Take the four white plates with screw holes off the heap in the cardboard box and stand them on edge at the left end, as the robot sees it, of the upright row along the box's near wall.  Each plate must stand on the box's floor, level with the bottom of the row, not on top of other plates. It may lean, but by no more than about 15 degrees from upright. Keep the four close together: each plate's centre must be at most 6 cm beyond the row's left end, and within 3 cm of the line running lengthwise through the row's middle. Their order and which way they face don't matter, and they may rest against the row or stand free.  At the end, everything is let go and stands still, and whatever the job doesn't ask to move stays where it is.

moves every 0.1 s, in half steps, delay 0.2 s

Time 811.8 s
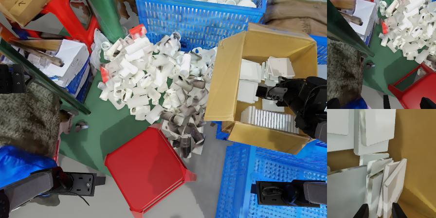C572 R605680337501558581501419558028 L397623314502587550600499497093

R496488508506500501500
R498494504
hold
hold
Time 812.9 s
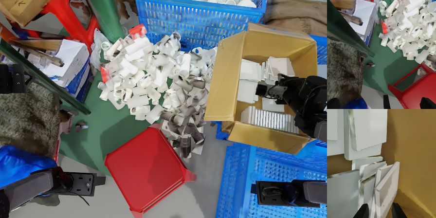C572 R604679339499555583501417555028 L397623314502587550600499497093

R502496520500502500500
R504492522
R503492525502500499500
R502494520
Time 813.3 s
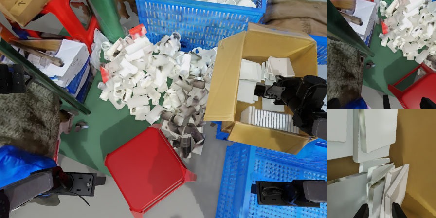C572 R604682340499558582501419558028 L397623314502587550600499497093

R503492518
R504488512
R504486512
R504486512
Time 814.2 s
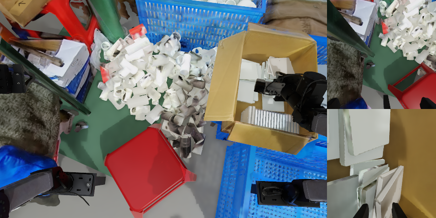C572 R604681343499557582501418557028 L397623314502587550600499497093

R502504496
R502504496
R500504497
R499504496
R499504496
R500504497
R500504497
R499504496
R500506500
R501510502496502501500
R503510510
R503508518
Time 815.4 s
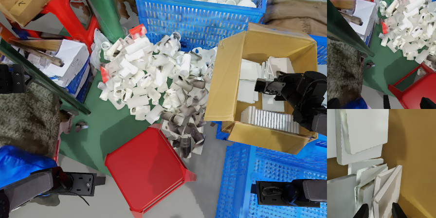C572 R605681343499557582501418557028 L397623314502587550600499497093

R503504518
R503502510
R503492508503502500500
R503480510506502501500
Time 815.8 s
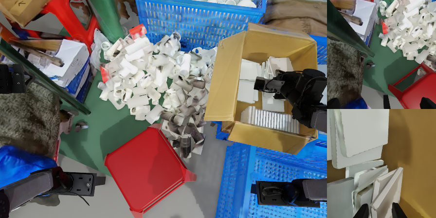C572 R605682345499558582501418558028 L397623314502587550600499497093

R503464518510502500500
R503446525514502500500
R504452522513502501500
R502460516510502500500
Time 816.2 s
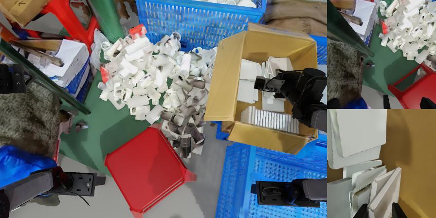C572 R605681346500557582501418557028 L397623314502587550600499497093

R501470509508502501500
R502474506507502500500
R502474506507502500500
R502472506507502500500
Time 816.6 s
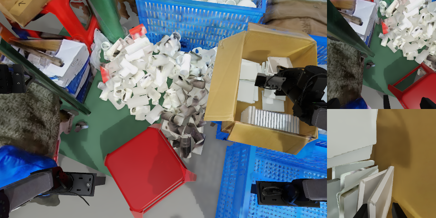C572 R605679348500555583501417555028 L397623314502587550600499497093

R502474506507502500500
R502476506506502501500
R502486503
R501496502
hold
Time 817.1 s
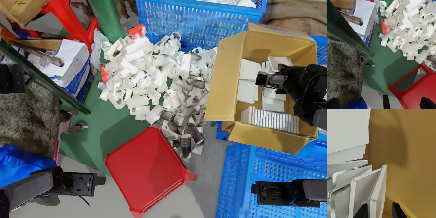C572 R605676348500553585501415553028 L397623314502587550600499497093

R502504499
R502504499
hold
hold
hold
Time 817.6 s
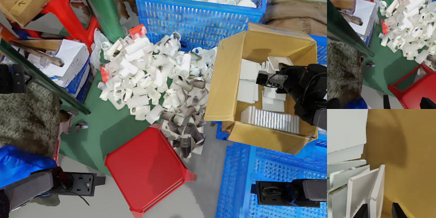C572 R605675349500552585501415552028 L397623314502587550600499497093

R500500500500500500471
R500498500500500500471
R499492498503498500489
R498488494504498499492
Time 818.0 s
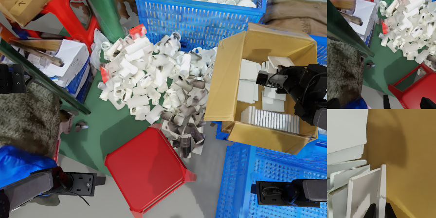C572 R605675349500552585502415552010 L397623314502587550600499497093

R492474486508496497492
R488460477510496497492
R482450468515494497492
R476452460515494497492
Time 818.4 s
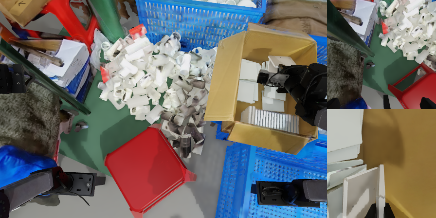C572 R605672348499550586503414550008 L397623314502587550600499497093

R479482468508494497492
R482506478500494497492
R490522485496496498492
R491528487494496499492
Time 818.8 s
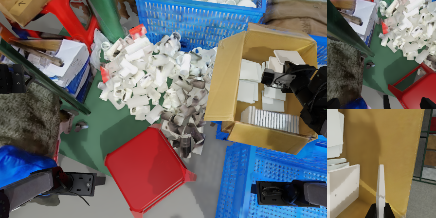C572 R603661345498542591502409542008 L397623314502587550600499497093

R491528487494496499492
R491526487496496498492
R493520490
R495508496
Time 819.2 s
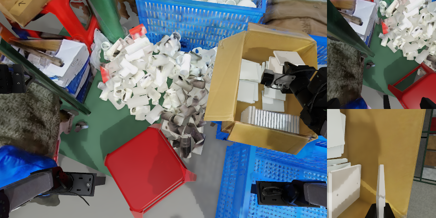C572 R603663344498543590502410543008 L397623314502587550600499497093

R497496502
R498494504
R498494504
R498494504
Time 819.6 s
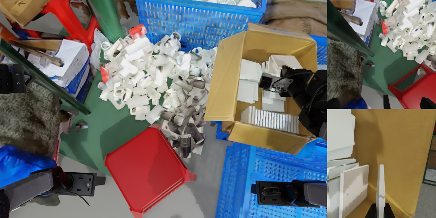C572 R603665343498545589501411545008 L397623314502587550600499497093

R500498503
hold
hold
hold
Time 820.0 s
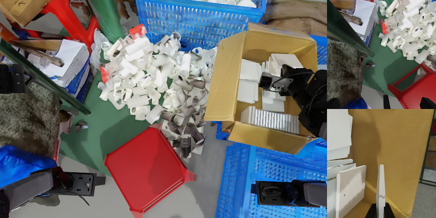C572 R603664343498543590500410543008 L397623314502587550600499497093

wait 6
R493500497494512512492
R488496497490522524492
R479492495487532534492
R481482494484542539492
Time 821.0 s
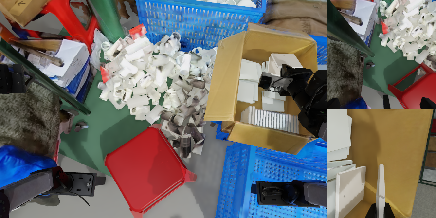C572 R601665343497543590502410543008 L397623314502587550600499497093

R480466497485548540492
R481460494484550543492
R479462488484552543492
R477466482481552543492
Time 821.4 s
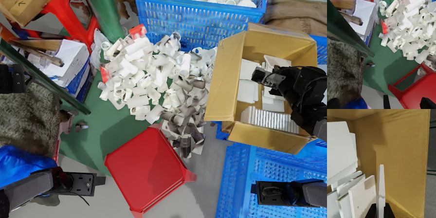C572 R594664343501549587523415548008 L397623314502587550600499497093

R475466479480552541492
R474468477480554541492
R473476475478554541492
R472486471475554540492
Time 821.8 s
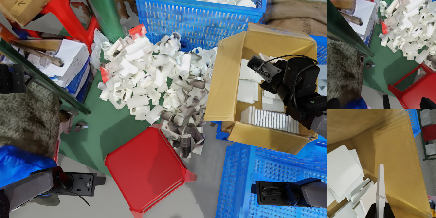C572 R586658342506555583548426546008 L397623314502587550600499497093

R474492467474552539492
R474492464474552539492
R476492460475552537492
R475492459475552537492
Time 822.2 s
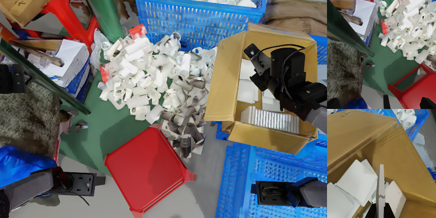C572 R577654341508564576571443541008 L397623314502587550600499497093

R479496454477552536492
R481500452477550536492
R484506447477550536492
R485510444477548536492
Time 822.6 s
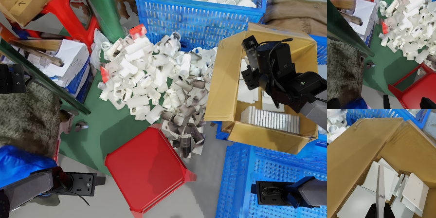C572 R569652337507572569588463530008 L397623314502587550600499497093

R489518439475548537492
R488522435474546539492
R495534427470544537492
R502542420466542534492
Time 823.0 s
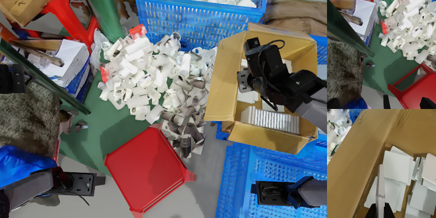C572 R565654331506579561598483513008 L397623314502587550600499497093

R514552413458538527492
R522556410455532520492
R528544419459528515492
R530534429463524510492
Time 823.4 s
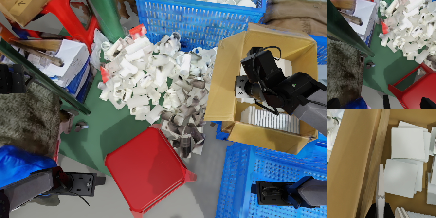C572 R563661324501587549600500497008 L397623314502587550600499497093

R532528435465518506492
R534522441468516503492
R535522446470514502492
R533518450473512500492
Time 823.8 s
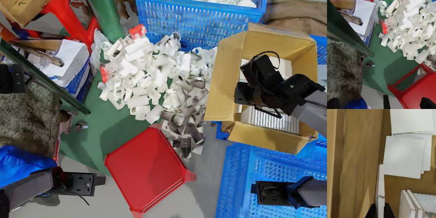C572 R563666318498593537599507488008 L397623314502587550600499497093

R529516452478508496492
R525514453481506494492
R524514451481504491492
R522512452483502493492
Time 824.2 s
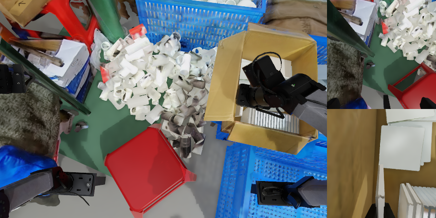C572 R565669315497595532598508485008 L397623314502587550600499497093

R523506456484502492492
R522502459485502493492
R520498463487502495492
R519498464487502495492
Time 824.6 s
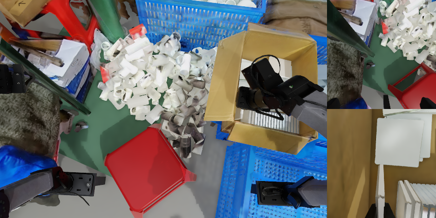C572 R565671314498596529598507484008 L397623314502587550600499497093

R522498465488502494492
R522498465488502494492
R520496466488502494492
R517494473491502494492
R513496481492502496492
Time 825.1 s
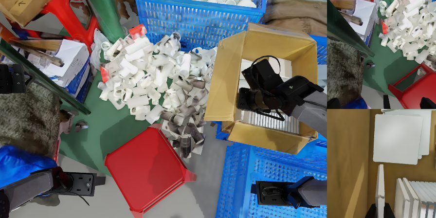C572 R566671312499596528599506484008 L397623314502587550600499497093

R507500490
R502500496
hold
R498498504
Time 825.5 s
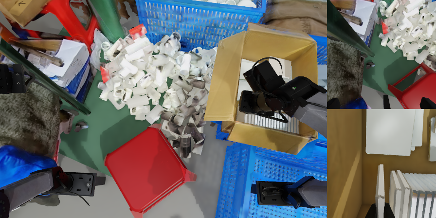C572 R568671309501597524599503483008 L397623314502587550600499497093

R496496505
R496498505
R496496505
R496496505
R496498505
R496498505
R498498504
R501504502
R504510499499500498492
R507516495496502498492
R508516494
R509522491495502496492
R512526489492502496492
R512526489492500496492
R512528489492502496492
R513528488492502496492
R513528488492502496492
R513528488492502496492
R513528488492502496492
R513528488492502496492
R511522492495500496492
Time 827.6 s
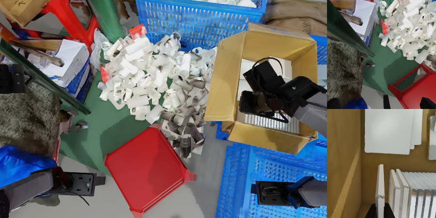C572 R568671308501597523598503482008 L397623314502587550600499497093

R505514497
R501508502
R500504503
R500502503
